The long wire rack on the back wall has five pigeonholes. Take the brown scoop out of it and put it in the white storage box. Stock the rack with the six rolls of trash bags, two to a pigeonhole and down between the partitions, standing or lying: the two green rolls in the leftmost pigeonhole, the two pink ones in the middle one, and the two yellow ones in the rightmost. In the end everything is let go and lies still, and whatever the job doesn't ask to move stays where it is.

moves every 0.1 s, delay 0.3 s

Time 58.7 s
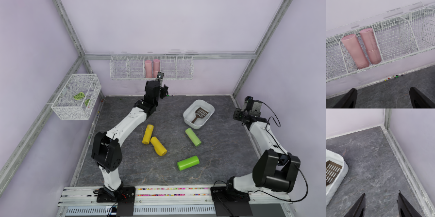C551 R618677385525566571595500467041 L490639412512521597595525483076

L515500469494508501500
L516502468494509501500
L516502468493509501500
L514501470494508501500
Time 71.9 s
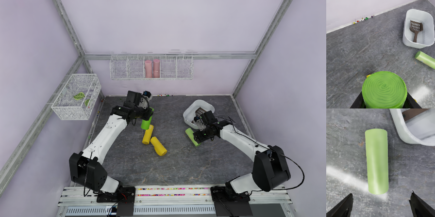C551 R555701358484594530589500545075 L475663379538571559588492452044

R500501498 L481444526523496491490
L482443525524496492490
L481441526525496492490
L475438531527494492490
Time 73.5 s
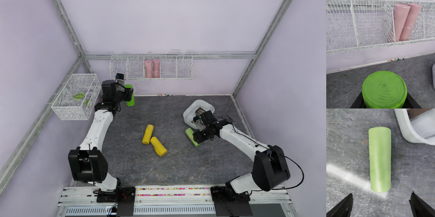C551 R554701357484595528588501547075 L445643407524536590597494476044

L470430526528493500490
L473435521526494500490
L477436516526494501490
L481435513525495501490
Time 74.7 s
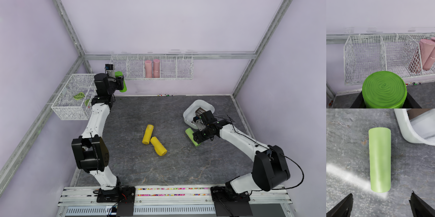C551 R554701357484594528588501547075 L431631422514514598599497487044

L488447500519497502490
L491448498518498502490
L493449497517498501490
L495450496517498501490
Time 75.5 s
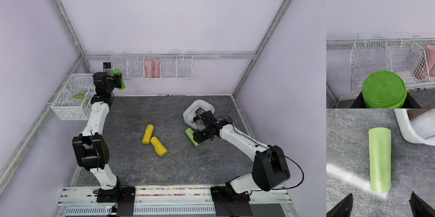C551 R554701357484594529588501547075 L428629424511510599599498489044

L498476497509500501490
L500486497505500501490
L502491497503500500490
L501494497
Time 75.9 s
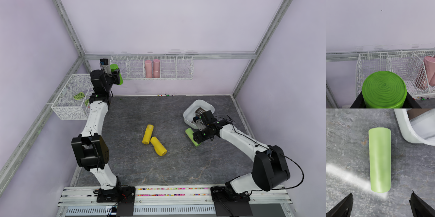C551 R554701357484594529588501547075 L427620424510500600600500490044

L501495497
L501497498
L501498498
L501498498
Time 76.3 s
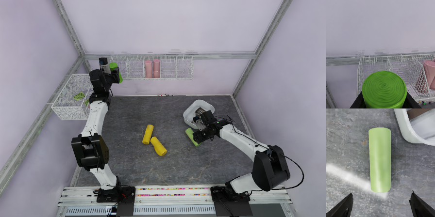C551 R554701357484594529588501547075 L427618424509497600600500491044

L501498498
L501498498
L501499499
hold
L501502500
L501502500
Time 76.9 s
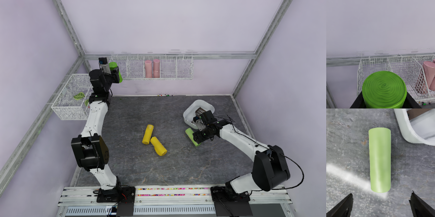C551 R554701357484594529588501547075 L427617424509496599600500491044

L501502500
L501502500
L501502500
L501502500
L501502500
R499502500 L501502507
R499505500 L501503513500501499490
R499510501 L500503527502502498490
R498516501499499499500 L499510543502503497490
R499517501 L500520546500503497490
R498518502 L501530549498504496490
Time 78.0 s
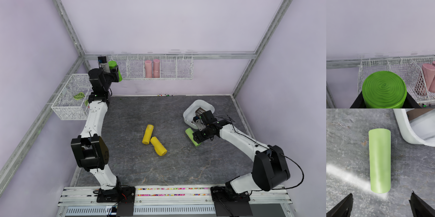C551 R554701358484594529588501547075 L427614424509494599600500491044

R497519503 L502529548498505496490
R497520503501498500500 L504521546500506496490
R497522503 L506529543498507497490
R496520503 L506538538495508497490
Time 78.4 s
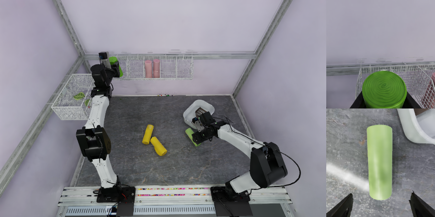C551 R553706358484595528588501547075 L425615436509491599600497490044

R496517504 L507543534493508498490
R496516503 L506545530492507498490
R497514502 L506543525493506498490
R497513501 L505539521493505498490
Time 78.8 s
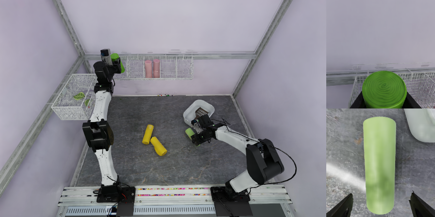C551 R553712359484595527588501548075 L426617446513488598599495486044

R497511501 L504535519494505499490
R497508500 L504531517495504499490
R498508499 L504531515495504499490
R498509499 L504533514495503499490
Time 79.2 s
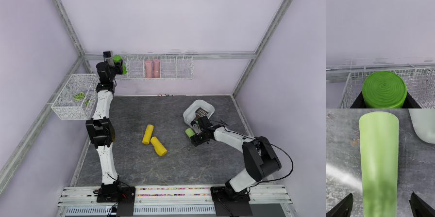C551 R553716360484595528588501548075 L426623452516491598598493483044

R498510498 L503534514495503500490
R498510498 L503532512495503500490
R499510498 L503530512496502500490
R498507498 L503528511496502500514
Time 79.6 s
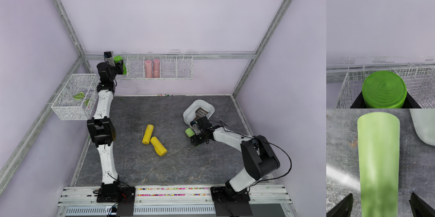C551 R552718360484594529588501548075 L427625453517491598598492482044

R499506497 L503527510496502500513
R499504497 L502527510496502500512
R499504497 L502529511496502500500
R499504496 L502529510495502500500
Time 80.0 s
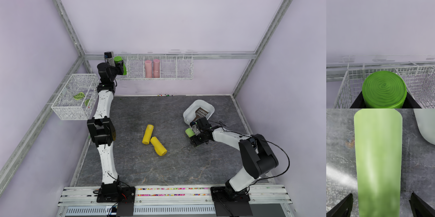C551 R552720361484594529588501548075 L427626454517492598598492482050

R499504496 L501528509495502500500
R499503496 L501520506496501500500
R499502498 L501510502
L500503500
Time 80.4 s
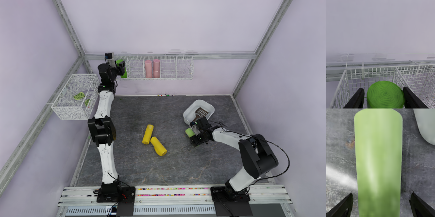C551 R552720360484594529588501548075 L427630456519493598598492481055

L500503499
L500502499
hold
L500496499
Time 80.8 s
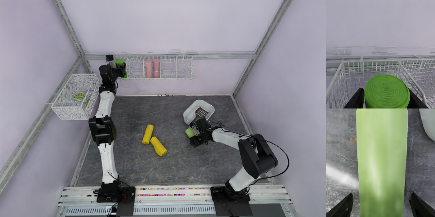C551 R552721360484595528587501549075 L427632456519494598598492480055

L500495499
L500495498
R500500500500500500460 L500495499
R501500500500500500460 L500496499
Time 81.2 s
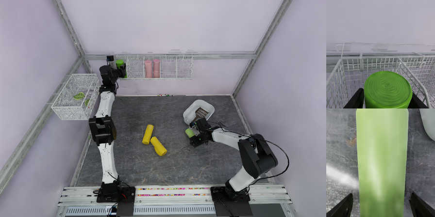C551 R552721360484595528587501549075 L427634457519495598598491480055

R500500500500500500460 L500496499
R500500500500500500460 L500496499
R501500500500500500460 L500496499
R501500500500500500460 L500496499
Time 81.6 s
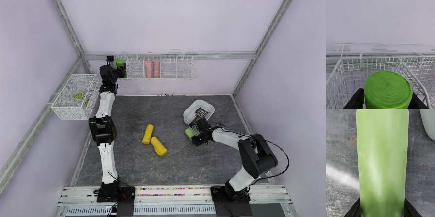C551 R552721360484595528587501549041 L427634457519495598598491480055

R501490498 L499486494502500499500
R502481497 L498476489503500499500
R503459495 L496464479504500499500
R503438495 L495452469506500499500
R495433504507499506490 L494453458505500499500
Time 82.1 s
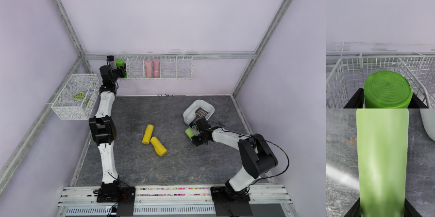C551 R552721360484595528587501549041 L427634457519496598598491480055

R488439509511499511490 L490459452504500499500
R487458505510498512490 L487471456
R485470507510498514490 L489482457502501499517
R482472512512497515490 L493491457501503499517
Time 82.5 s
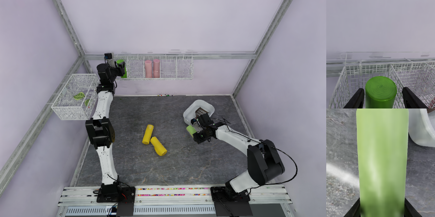C551 R551705360481593531587501550041 L428624446519494598598492480055

R480472515514497516490 L498497458500505499509
R478472517516497517490 L509498461502508499500
R478470519517497518490 L520499464504511499500
R478468520518497518490 L528504467505513499500
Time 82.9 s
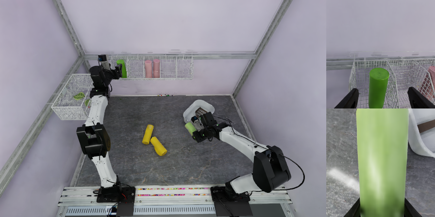C551 R548702359472590534585507552041 L426622435520496598598491480072

R482469519515497515490 L522501477505511499500
R481468519516497515490 L525501479505511498500
R481467519517497516490 L531502477505513498500
R480467519518497517490 L538506472504515498500
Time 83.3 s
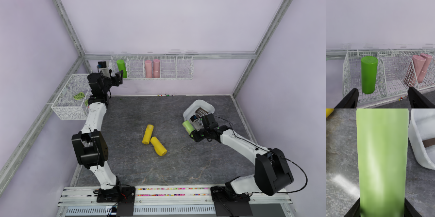C551 R543700362461583541582511556041 L430625424528497596596490472072

R483468517515497515490 L530500477505512499500
R482464519516497515490 L529499477506512499500
R481462520518496516490 L530501475505513499500
R480463520518496517490 L536507471504515498500
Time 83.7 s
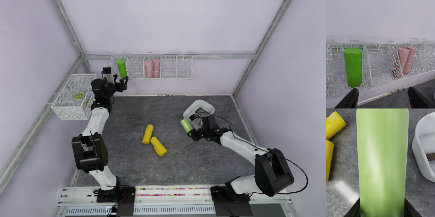C551 R539698364452575545579514560041 L438630419538497592592489462072

R484467517515497515490 L529503477504512498500
R483466518516496515490 L529502477504512498500
R482467518517495515490 L529504476504512498500
R481468519517494516490 L534508471504514498500
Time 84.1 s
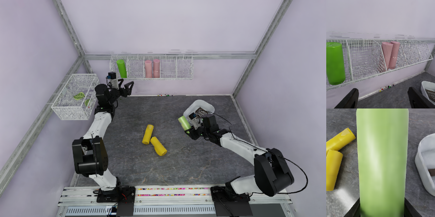C551 R534694367442564551574516565041 L449634411550496587586489450072

R485471516514496514490 L528504477504512499500
R485468516515495514490 L528504477504512499500
R484466517517495515490 L529505475504512499500
R482466518518494515490 L534510470503514498500
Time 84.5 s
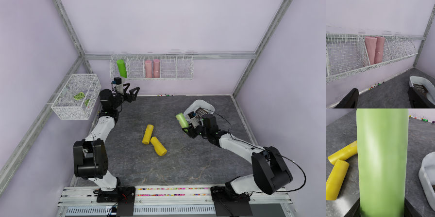C551 R530691370435555553570516569041 L456638406558495581581488442072

R487469515515495513490 L527506476503512498500
R486467514516495513490 L526505477503512498500
R485464514518494514490 L527506475503512498500
R484464515519493515490 L532511471502514499500
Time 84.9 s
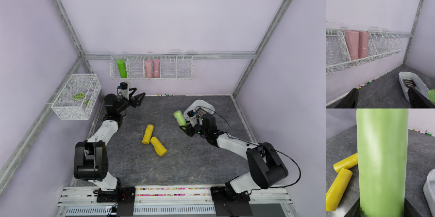C551 R526689373428544554565516574041 L466642400567494574573488433072

R487468512516494512490 L526507476502511499500
R487465511517494512490 L526506476503511499500
R486462512518493513490 L527507474503512498500
R484461514520492514490 L532512470502514498500
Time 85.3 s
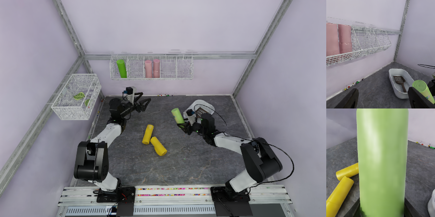C551 R521686376421531553559514580041 L476647392576494564563487424072

R487463512517494512490 L525508476502511498500
R487457513518494512490 L523508478502511499500
R487452513520494512490 L521509480502510499500
R486454513520494512490 L522513480500510499500
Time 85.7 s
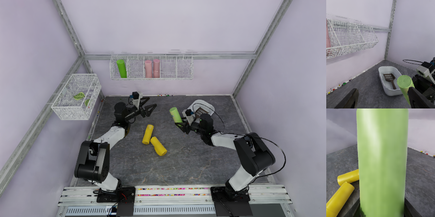C551 R518686378417523550554511584041 L484650386582493556555488418072

R488460511518494511490 L521515481499509499500
R491463509515495510490 L517515485499508499500
R494465507513497508490 L510513491499505499500
R493464507514496508490 L505512496498503499500
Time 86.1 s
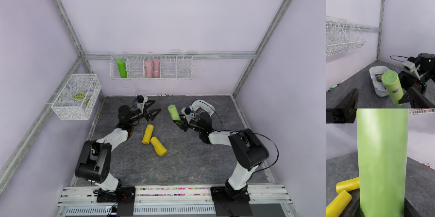C551 R515682381413513548549506587041 L491652380587491548547490412072

R493465508514496508490 L502509498498502500500
R492467510514496509490 L501509498
R493469509514496508490 L501509499497502500500
R493468507514496508490 L501509499497501500500
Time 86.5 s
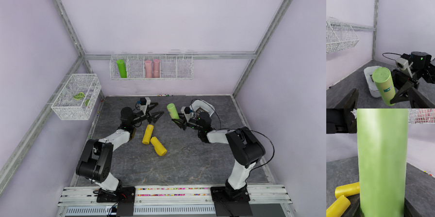C551 R512679382411506544545501590041 L494653378589490544543490410072

R493467507514496508490 L501509499
R494468506513497508490 L500507499
R496471505511498507490 L500503500
R498474503509499506490
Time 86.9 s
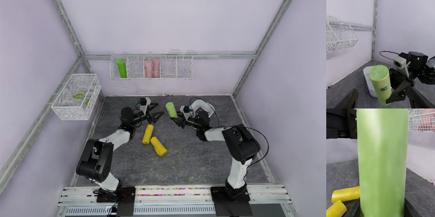C551 R510677384409500541541497591041 L494654377590491543543489410072

R499475502507499505490
R499476503507499505490
R499477503507500505490
R500480503506500504490
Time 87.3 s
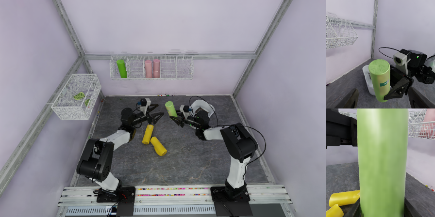C551 R509676385408497540540494592041 L494655377590491543542488410072

R500488502503500503490
R500495501
hold
hold
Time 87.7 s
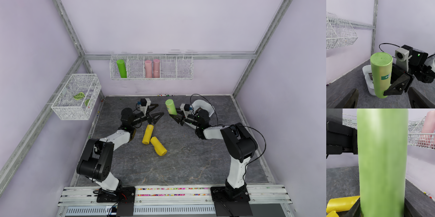C551 R509671385408492539539491592041 L494655377590491543542488410072

R501502501
R501502501
hold
hold
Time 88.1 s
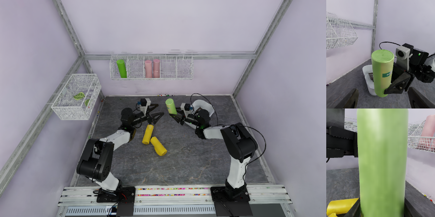C551 R509669385408490538539491592041 L494655377590491543542488410072

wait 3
L510499504
L519499509
L531495515
L536491521
L527491519
L518494517500496500500
L512498515499496501500
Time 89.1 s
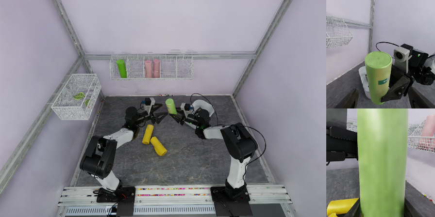C551 R509669385408490538539491592041 L502655379591491540539488409072

L507499513499496501500
L503499510499496501500
L501499506500497501500
L500499505
